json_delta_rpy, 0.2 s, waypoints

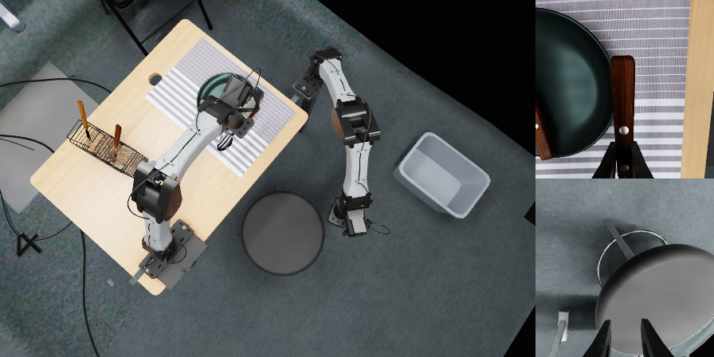R -372 -47 527, -1 22 -98, -27 94 22, 28. L 64 -64 740, -1 -27 -96, -100 5 -1, 14. Camera -208 137 1712, 10 -12 -99, -77 -64 0

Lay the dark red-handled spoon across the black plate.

{"right": {"position": {"x": -16.9, "y": 4.0, "z": -48.6}, "rotation": {"roll": -1.1, "pitch": -3.5, "yaw": 7.0}}, "left": {"position": {"x": 41.6, "y": -32.4, "z": -11.8}, "rotation": {"roll": 0.5, "pitch": 0.0, "yaw": 4.6}, "grip": 0.00}}
